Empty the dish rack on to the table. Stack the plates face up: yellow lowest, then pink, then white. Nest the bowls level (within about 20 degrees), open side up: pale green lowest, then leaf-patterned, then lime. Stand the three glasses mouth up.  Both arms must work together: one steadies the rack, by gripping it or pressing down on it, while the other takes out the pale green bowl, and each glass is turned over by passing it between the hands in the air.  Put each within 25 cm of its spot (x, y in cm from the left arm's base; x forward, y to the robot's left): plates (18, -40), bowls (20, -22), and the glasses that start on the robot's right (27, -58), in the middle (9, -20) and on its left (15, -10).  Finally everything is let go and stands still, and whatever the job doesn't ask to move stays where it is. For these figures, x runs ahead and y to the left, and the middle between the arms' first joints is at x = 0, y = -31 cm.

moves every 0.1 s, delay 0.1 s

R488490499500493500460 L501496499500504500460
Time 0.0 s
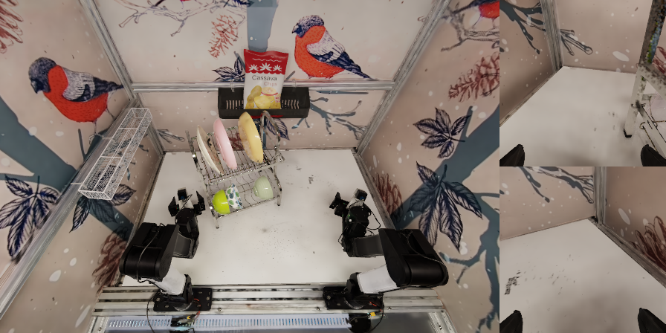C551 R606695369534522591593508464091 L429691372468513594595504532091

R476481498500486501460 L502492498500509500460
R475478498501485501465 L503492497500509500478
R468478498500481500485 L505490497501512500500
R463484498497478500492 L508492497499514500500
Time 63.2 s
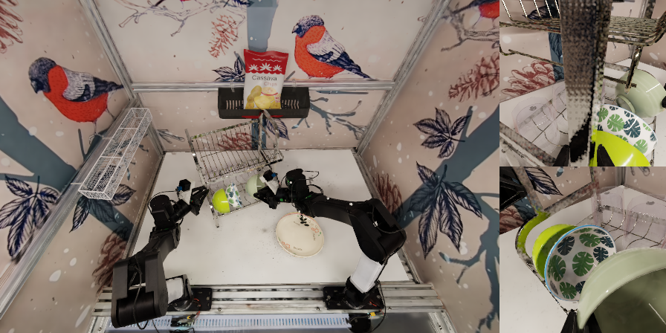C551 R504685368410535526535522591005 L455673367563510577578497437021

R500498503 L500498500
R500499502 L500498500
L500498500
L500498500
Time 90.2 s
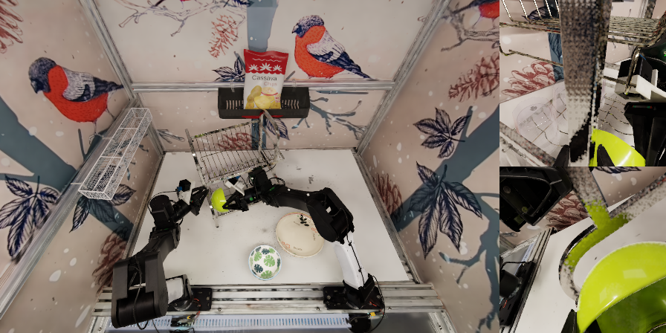C551 R471692357407526475492553585005 L455673367563510577578497437021

R502496501490499515496 L500498501
R503494501491499515496 L500498501
R503494499491499514496 L500497501
R504490497493499510496 L500497501
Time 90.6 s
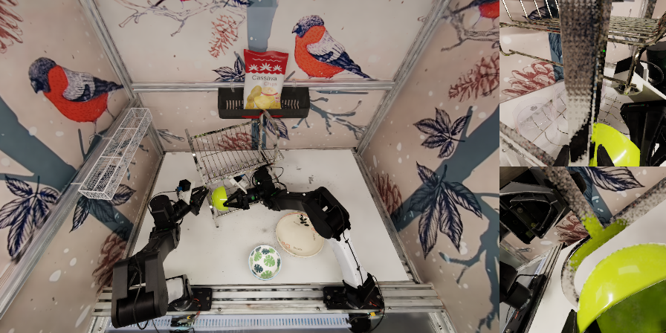C551 R472690360404511475485559580005 L455673367563510577578497437021

R505486496495499506496 L500497501
R505482495496498503496 L500497500
R505479494498498502496 L500497500
R506480493500497503496 L500497500
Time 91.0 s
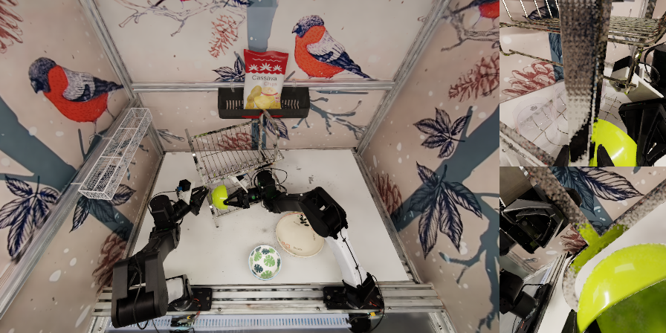C551 R472689361403505476485563576005 L455673367563510577578497437021

R505481493501497503496 L500497501
R506481493501497503496 L500497501
R505481492502497503496 L500497500
R505481492502497503496 L500497500
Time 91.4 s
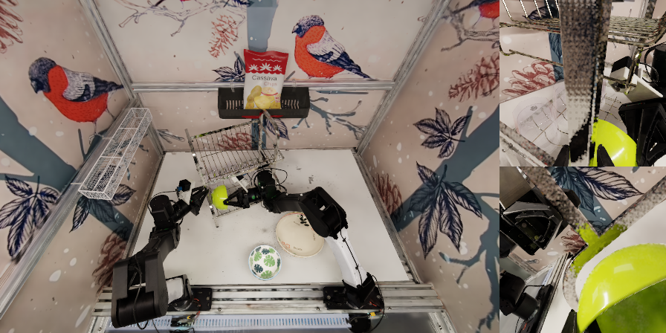C551 R472689361403505477485564575005 L455673367563510577578497437021

R505481492503497503496 L500498500
R505481493503497503496 L500498500
R504482494503497503496 L500497500
R502486495503497503496 L500498500
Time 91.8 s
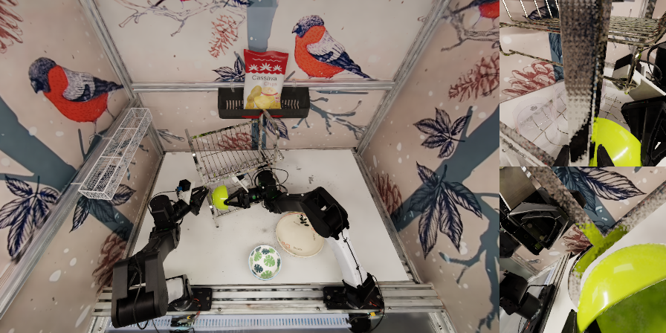C551 R472688360403504476485565575005 L455673367562510577578497438021

R502487496503497503496 L500498500
R501488497503497503496
R500493499
R499503501
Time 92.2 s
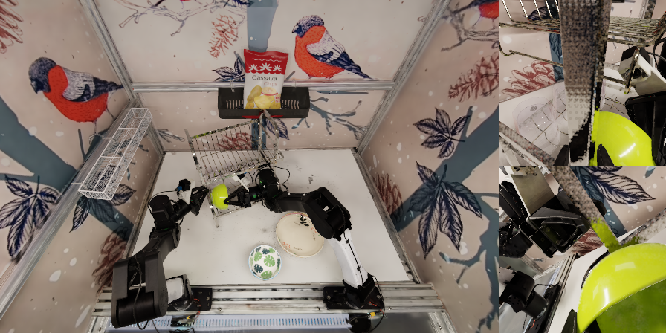C551 R473683358404502473480561577005 L455672367562510578578496438021

R498510503498501498496
R499510504498502498496
R498510503498502498496
R498509503498502498496
R498509503498502498496
R499509503498501498496
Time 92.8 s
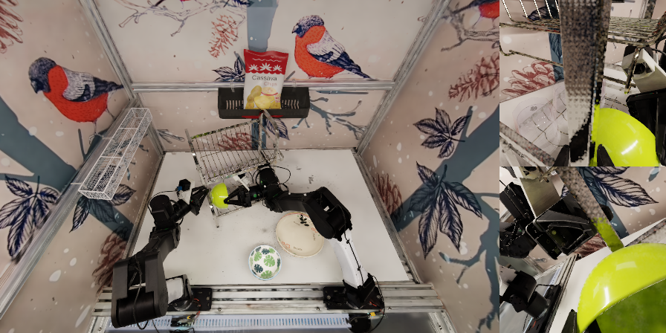C551 R473682358404501473479560577005 L455672367562510577578497437021

R499508502
R499507502
R499506501
R500502501
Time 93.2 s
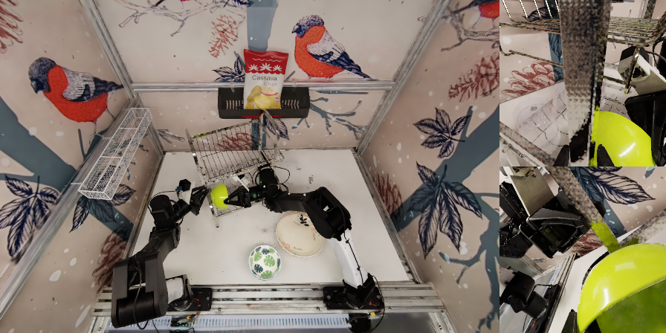C551 R473684359404502473481562576005 L455672367563510577578497437021

hold
R500498500
R500498500
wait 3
R504499496509501500496
R508498492517503501496
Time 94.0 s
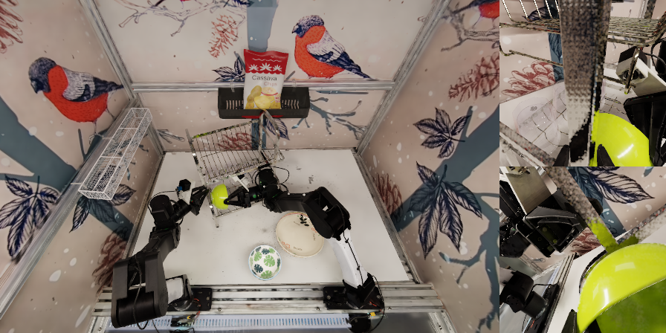C551 R473685359404503473481562576005 L455672367563510577578497437021

R511498487523504500496
R514492484527505501496
R515484484530504501496
R515482482532503500496
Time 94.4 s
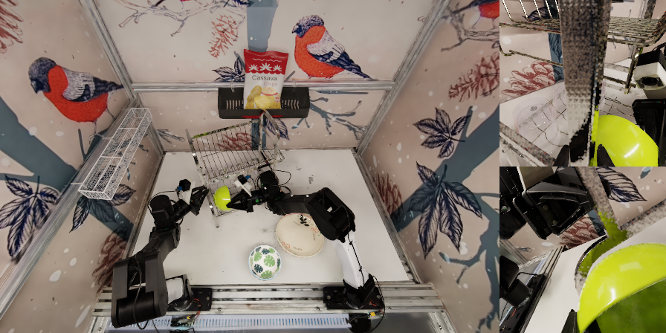C551 R476687356403509478484546587005 L455672367563510577578497437021

R514485475530501495496
R514490469527499491496
R514493463521496486496
R515496460517495482496
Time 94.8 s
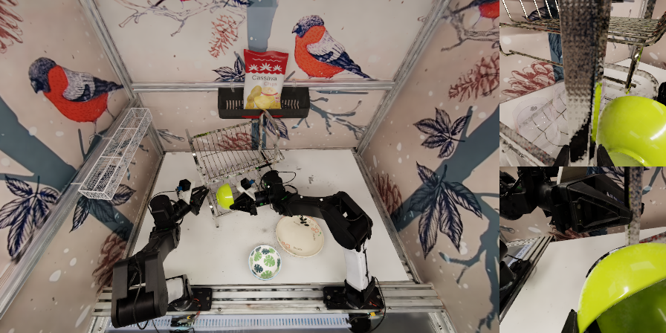C551 R479682351403518483486519597005 L455672367563510577578497437021

R519501458514494478496
R521503457513494475496
R524503458513494474496
R526500460514494474496
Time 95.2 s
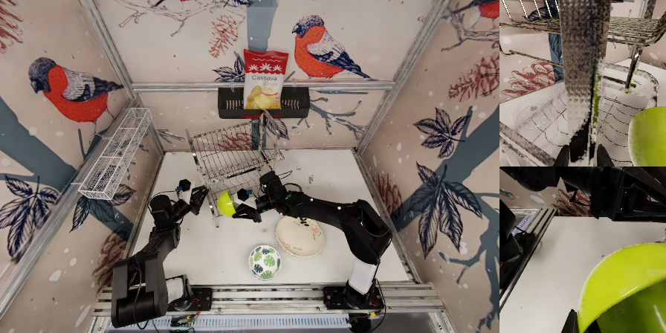C551 R483680340410539482483506598005 L455672367563510577578497437021

R530500461514493474496
R532502463514493474496
R535503465514494473496
R537504466513494473496
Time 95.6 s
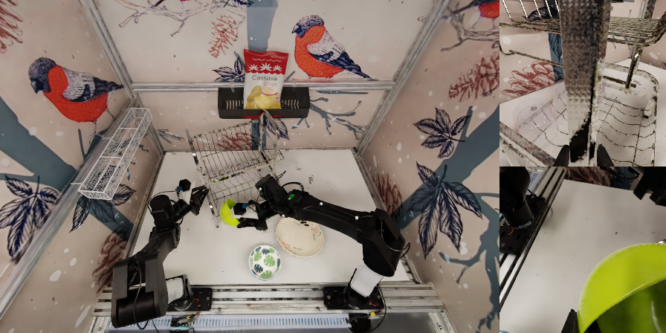C551 R488679329423561484477495597005 L455672367563510577578497437021

R538503467513494473496
R538502468514495474496
R539501469514495474496
R540500469514495474496
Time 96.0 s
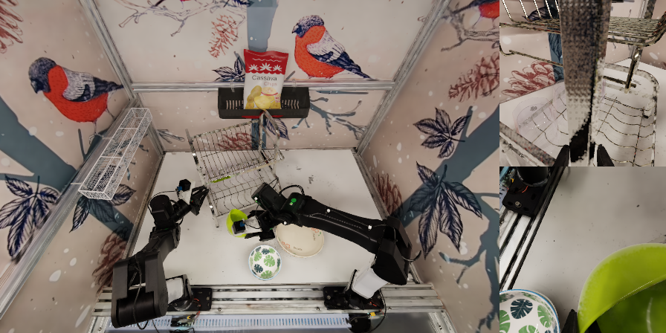C551 R496680320441580490467488594005 L455672367563510577578497437021

R540499471514496474496
R541499473515496474496
R542500473515496474496
R543499475515497474496
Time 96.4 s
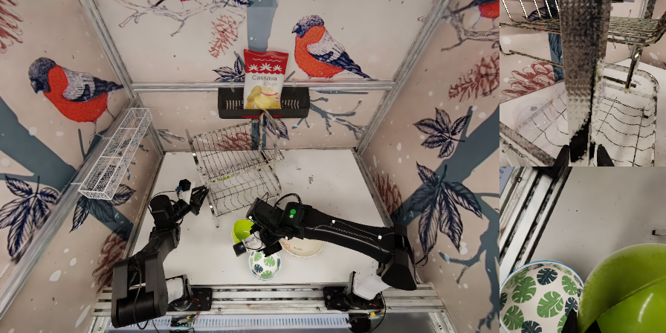C551 R503681310463593499456484589005 L455672367563510577578497437021

R542498478514498476496
R539497482513500478496
R536497486511501481496
R530497492508503486496
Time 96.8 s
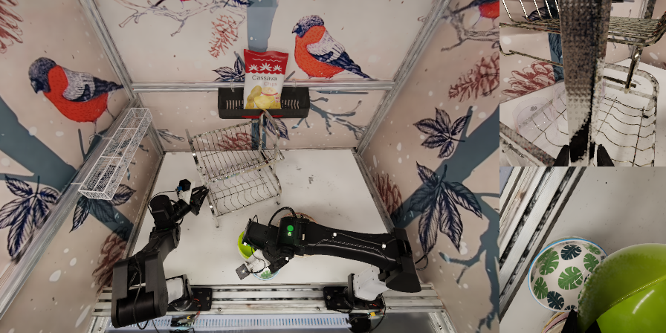C551 R510681302481598510446482582005 L455672367563510577578497437021

R527499494507503487496
R525500494506503488496
R523499493505502488496
R521500493505502489496
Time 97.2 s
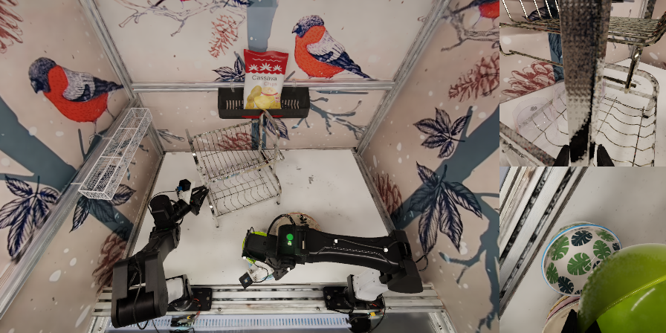C551 R514680299490598516444481580005 L455672367563510577578497437021

R521501494505502489496
R521502493505502488496
R521503493505502488496
R519502496504502490496
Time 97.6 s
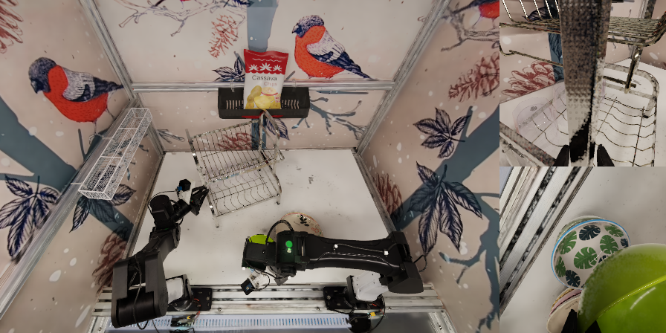C551 R516680297495598520441481579005 L455672367563510577578497437021

R518501499503503491496
R516501501502503493496
R515501501502503493496
R514502500502502494496
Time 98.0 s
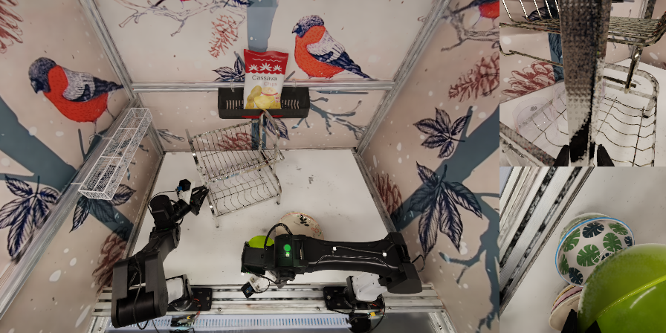C551 R516680296497598521441481579005 L455672367563510577578497437021

R514502500501502494496
R512502500501502494496
R510502500501501496496
R507502500500501497496
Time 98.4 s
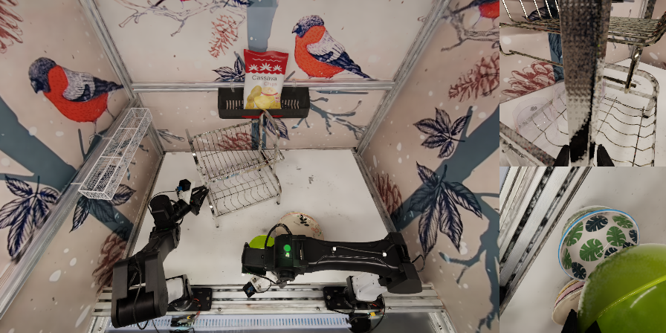C551 R519680296501598522442482579005 L455672367563510577578497437021

R503501499
R502501499
hold
hold
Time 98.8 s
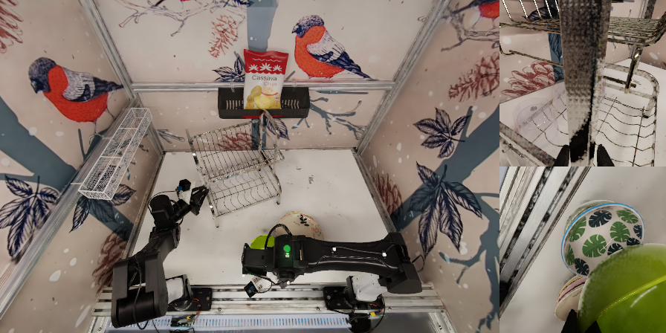C551 R520680296503597522442483580005 L455672367563510577578497437021

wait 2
R500513500
R500525501501499500496
R500535501
R496535502501499504496
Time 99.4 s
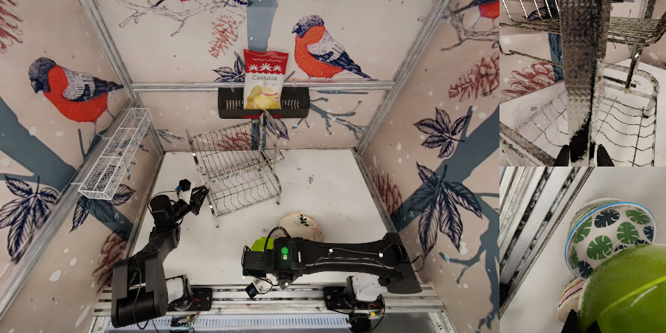C551 R522685296506597522442485580005 L455672367563510577578497437021

R491530503502499506496
R490526504502500507496
R489519504502500507496
R490516503502500506496
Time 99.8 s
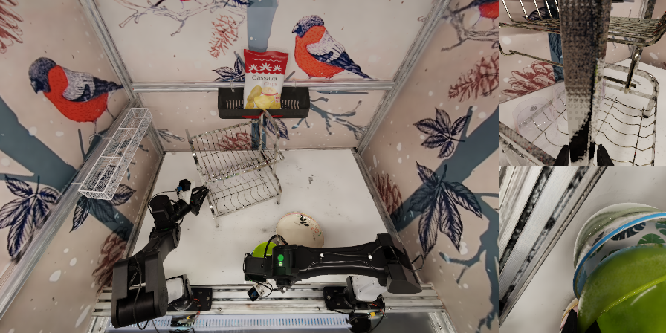C551 R522696296506597523442485580005 L455672367563510577578497437021

R492509503501499505514
R494505503501499504512
R496502503501499502510
R498501502
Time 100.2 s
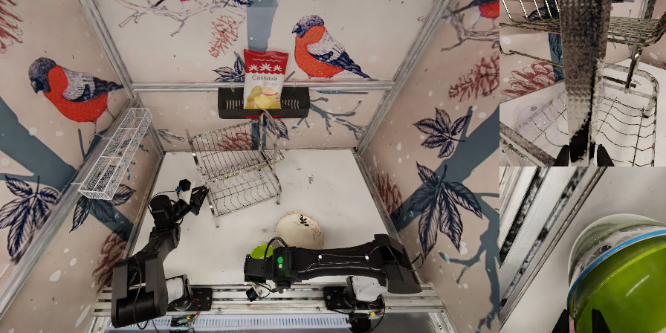C551 R521699296503597524442482580016 L455672367563510577578497437021

R499501502
R499501501
hold
hold
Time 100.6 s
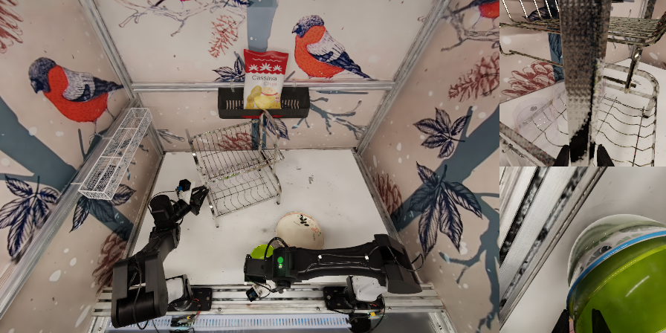C551 R521699296503597524442482579016 L455672367563510577578497437021

R501488500 L500499500501500500530
R502476498 L500499500501500500530
R503464496 L500501500499499500524
R503454495 L499537499483498496500
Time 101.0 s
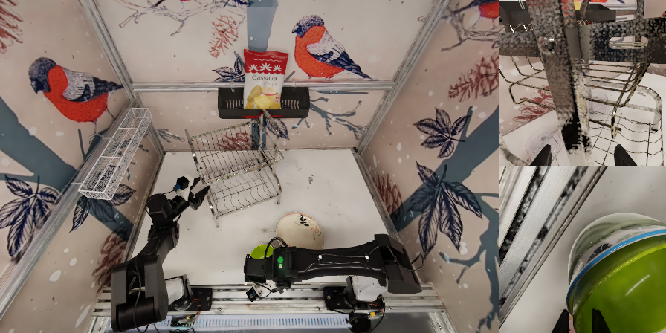C551 R521698296503597524441482579016 L456659368564496577576514437049

R511460502500506507522 L488559490473497494500
R520469509500512512522 L480558479473497494500
R526478515500516515511 L479549466474499495500
R526482519500519517500 L486537458478503496500
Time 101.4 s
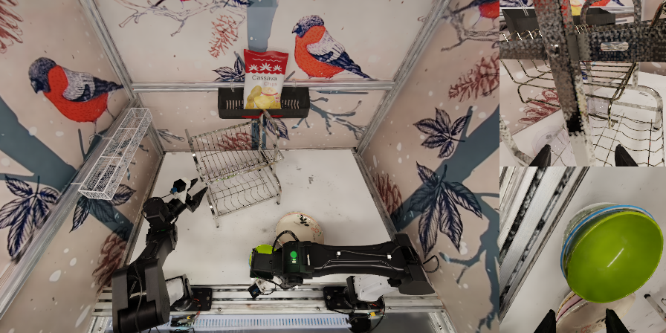C551 R523687297495597525447476581037 L452661365562498578578513439049

R520485519500519518500 L507535456478509497500
R516485518500519520500 L522541458474512496500
R514485518500519521500 L532545460472514495500
R513484518500519522500 L535546461470513495500
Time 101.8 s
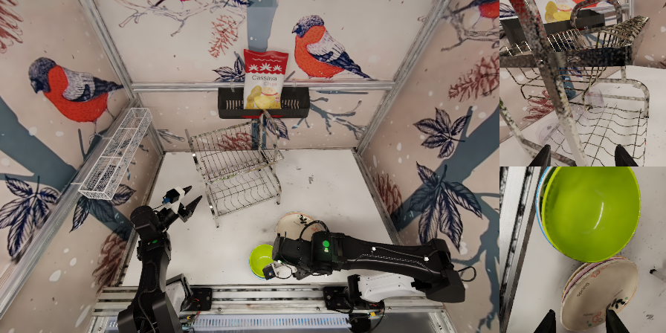C551 R533683304484595529467468589037 L451658353566500575574520435049

R512483518500519522500 L536545463470512496500
R511483518499518522500 L537543465471510496500
R510483518499518523500 L538540473473504496532
R510483518499517523500 L537538481474498496532
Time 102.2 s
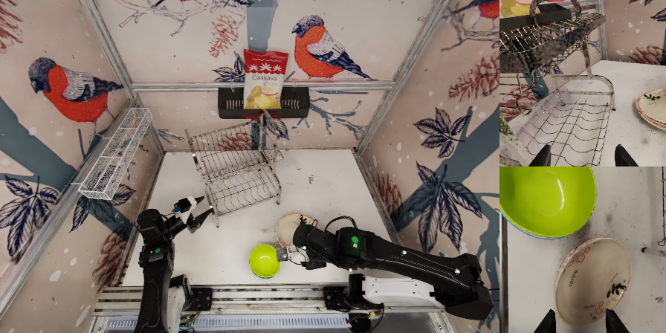C551 R540678310473590535492461592037 L464659342576507564563518424056

R509482518500517524500 L531541492475490495517
R508481518500516524500 L523548503473483495500
R507480519501516525500 L515553514473478496500
R507479519501515525500 L510550520477475498500
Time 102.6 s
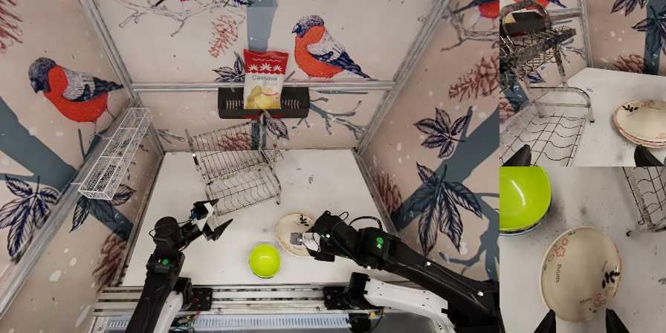C551 R548675317464583543518460590037 L479658336579504561560514421080

R506478519501515525500 L507547524481473499500
R505477520502514526500 L507547525483472501500
R505476520502514526500 L508546526484471502500
R505475520503513527500 L509543526487470503500
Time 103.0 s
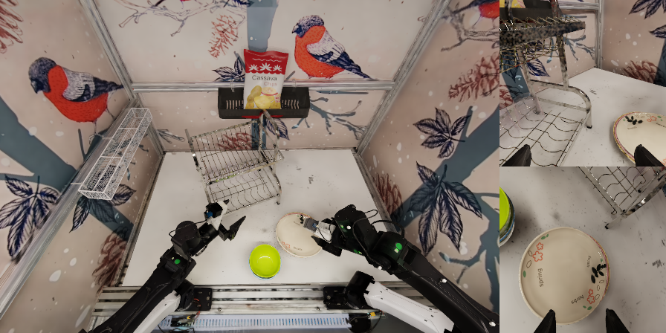C551 R555672323459574553543465583037 L488662339570504571571503430080

R504472520504512527500 L510541528489468503500
R504472521504512527500 L510537530492466503500
R504471521505512527500 L509530535495464503500
R505470521506512527500 L507520538498463501500
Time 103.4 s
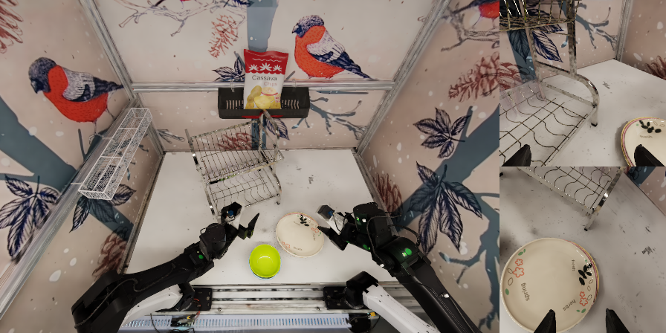C551 R562669329457566562565474572037 L499672345554512584584499446080

R498473514506506521500 L503514542499463500500
R492476509506501515500 L500518541498465501500
R488479504506497511500 L495525541496467504500
R490482503505497508500 L494532540495469507500
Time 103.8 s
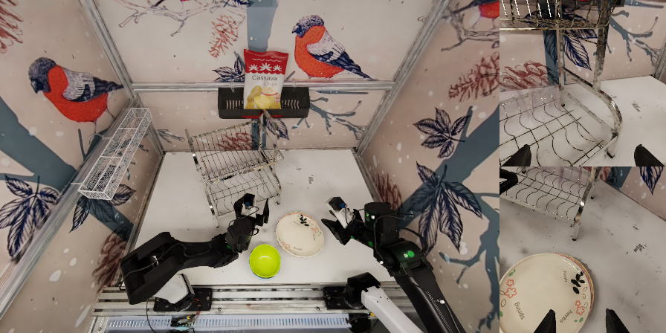C551 R565666333456558568575483564037 L506672359526506596596494474080

R491484503505497507500 L492537539493471509500
R492484503505497507500 L491540539492472510500
R493486503505498505500 L487536526491479511500
R496489502503499504500 L486537523490481512500
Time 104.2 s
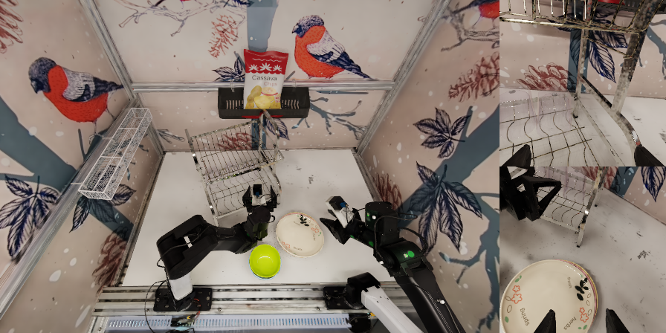C551 R563664333451555568574485565037 L509674372502503600599488498080

R498493502 L487538520489483514500
R500496501 L491541523488483515500
R500497501 L490544515486487517500
R501498501 L489544511486488517500
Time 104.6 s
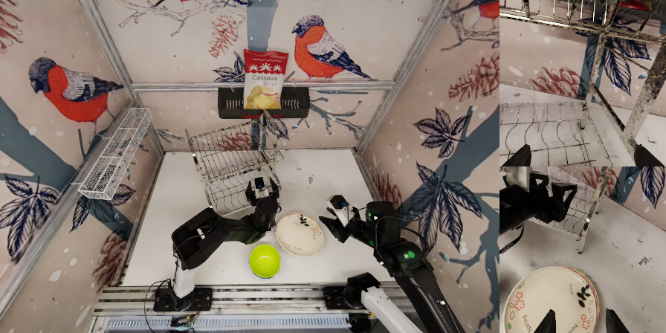C551 R562662333449552568574486566037 L509675380488502599598483512080

R501498501 L489542509486489517500
R501498501 L491541510486489517500
L490542509486490518500
L490541507486491518500
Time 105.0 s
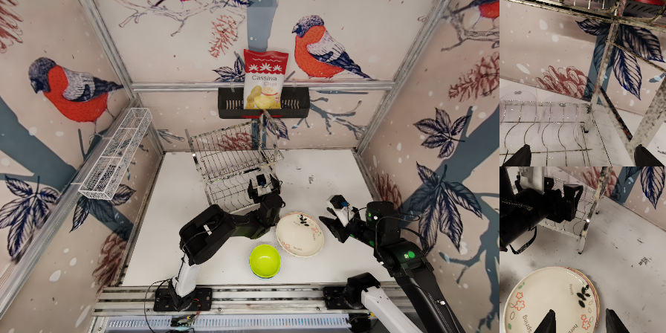C551 R562662333449552569574486566037 L510676383480503598596481520080

L490541506486492518500
L490540506485492518500
L490539506485492518500
L490538504485493518500
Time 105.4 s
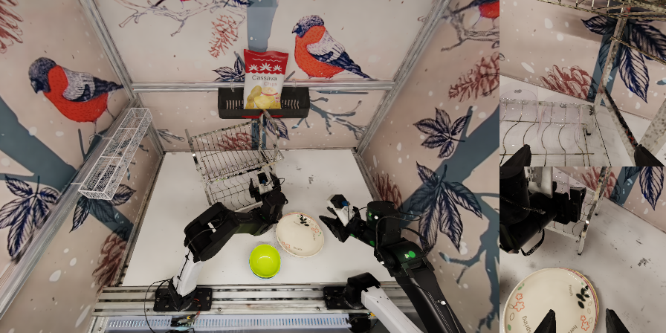C551 R562661333449552569574486565037 L510677386476504597595481525080

L489538501485495518500
L488539498485496519500
L489538497486496519500
L489537497486496518500
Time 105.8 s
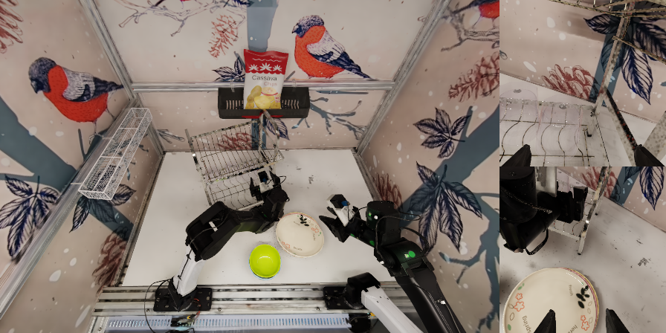C551 R562661333449552569574486565037 L510678388474504596594481527080

L489537497486497518500
L490534498486497518500
L492529497488498516500
L494524497489499514500
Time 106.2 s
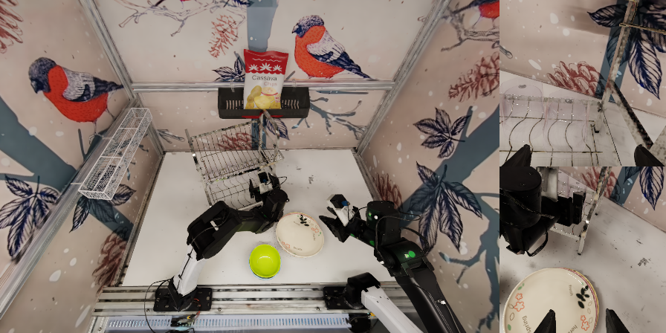C551 R562661333449552569574486565037 L509682388471506595595487530080

L496519496491500511500
L497515497493500509500
L497511497494500507500
L497509498495500506500
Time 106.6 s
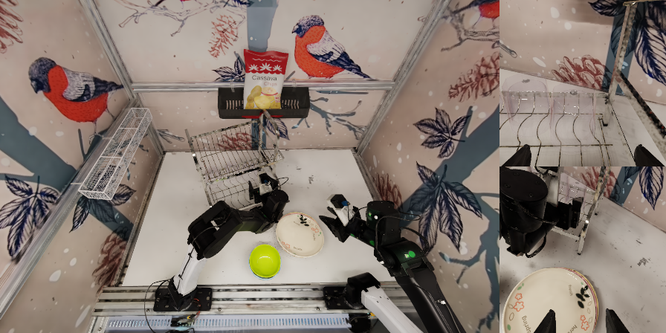C551 R562661333449552569574486565037 L508685387470509595595494531080

L498507498496500505500
L499504498498500502500
hold
hold
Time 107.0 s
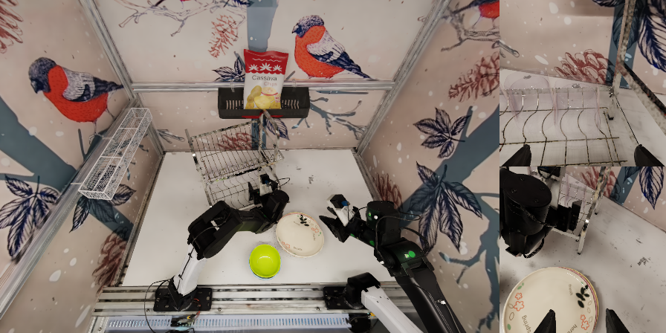C551 R562661333449552569574486565037 L507687387469512594595500531080

hold
L500498500
L500498500
L500498500
L501497500
L501497500
L501497500
L500497501
L495502513
L491506525500500500500
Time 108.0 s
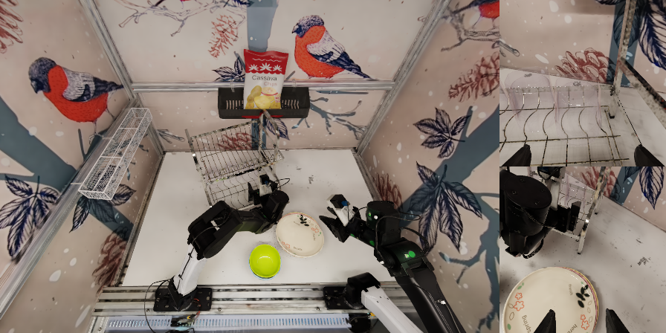C551 R562661333449552569574486565037 L507688387469512594595500531080

L487511536
L488515542
L493513543499503502500
L496509542500505501500
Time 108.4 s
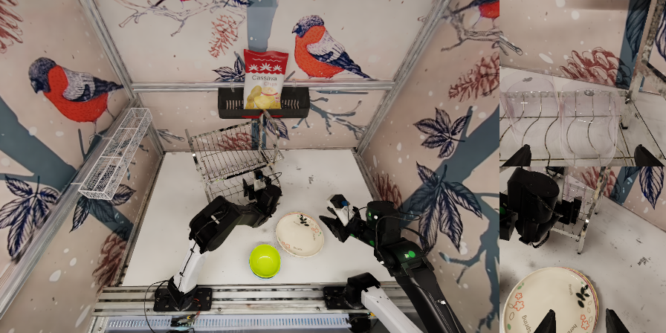C551 R562661333449552569574486565037 L500692396465512593594501535080

L498504542500505501500
L498501539500505500500
L501499532500504500500
L503500521500504501460
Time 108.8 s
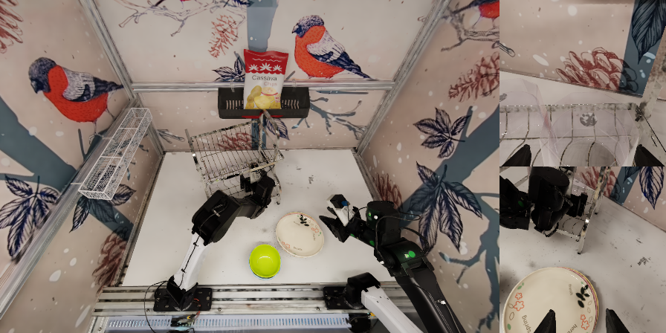C551 R562661333449552569574486565037 L497694408466513593594501534080

L507502511499504502460
L506503506499503502460
L506503506499503502460
L506503506499503502460
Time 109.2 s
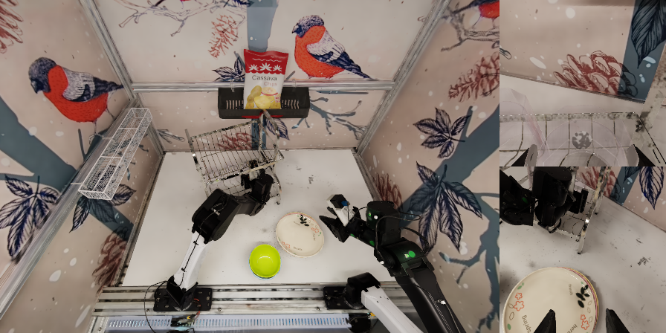C551 R562661333449552569574486565037 L496693410467512594594500533069

L505503506499503502490
L505503505
L505486499506502502490
L505469493512501502490
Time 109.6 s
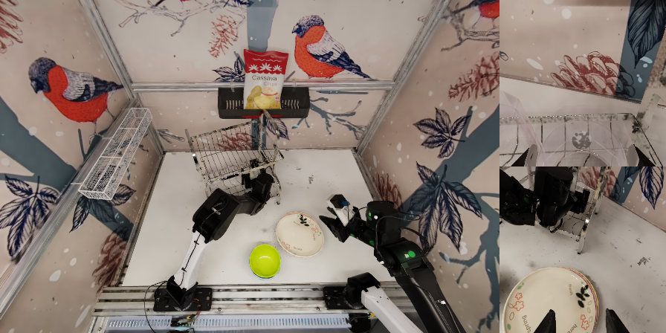C551 R562661333449552569574486565037 L498693411469512594595501531069

L504470492512500501490
L500471493511499498490
L500474494510498495490
L500478494508498495490
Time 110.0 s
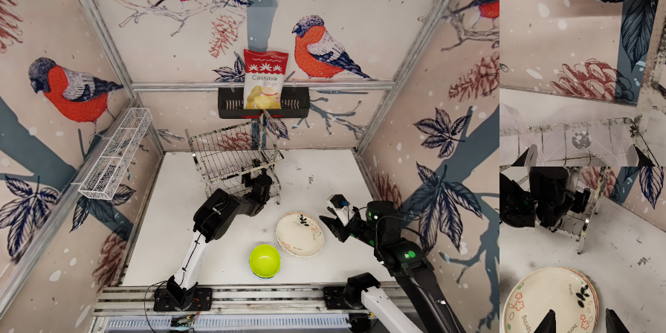C551 R562661333449552569574486565037 L498691412470507595595506530069

L500480494508498494490
L500481494507498494490
L500482494507499494490
L499484496505499495490
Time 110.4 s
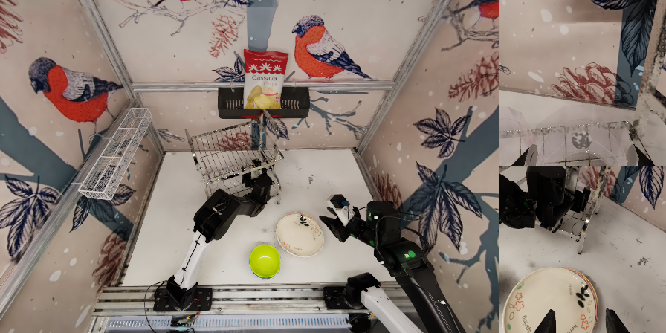C551 R562661333449552569574486565037 L498689411469504595595504530069

L498486498504499496490
L498486500503499497490
L499487500503500497490
L500488501502500498490
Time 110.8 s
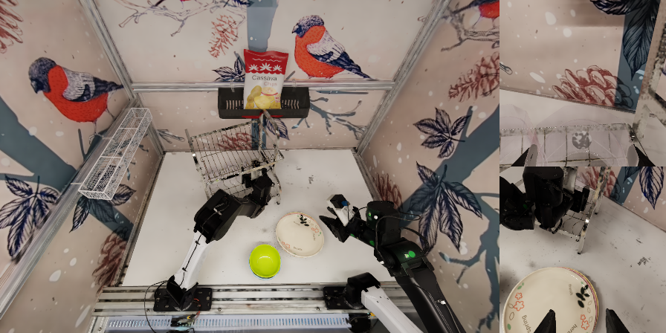C551 R562661333449552569574486565037 L498689410468503595595502532069

L500490501
L500492501
L500496501
hold
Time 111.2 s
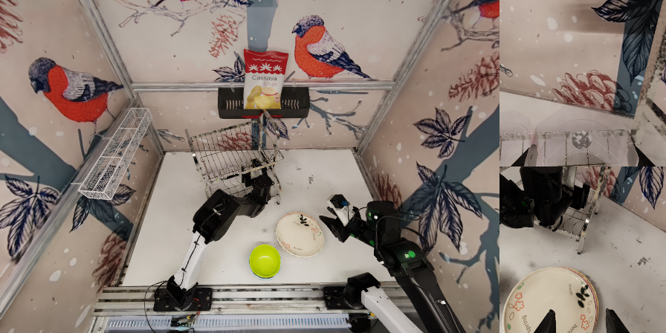C551 R562661333449552569574486565037 L498686410468501595595500532070

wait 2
L506501490500501500490
L511501479501500501490
L508501468
L504500462
